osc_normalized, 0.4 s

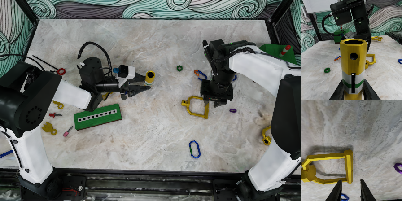R 293 -219 47, -17 4 -98, -17 -99 -1, 28. L 339 15 110, 9 -99 -7, -99 -8 -12, 28. Camera -2 -18 698, 42 3 -91, 2 -100 -2

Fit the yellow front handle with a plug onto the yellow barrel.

[-0.011, -0.003, -0.076, 0.000, 0.000, 0.000, 0.41, 0.000, 0.000, 0.000, 0.000, 0.000, 0.000, 1.00]
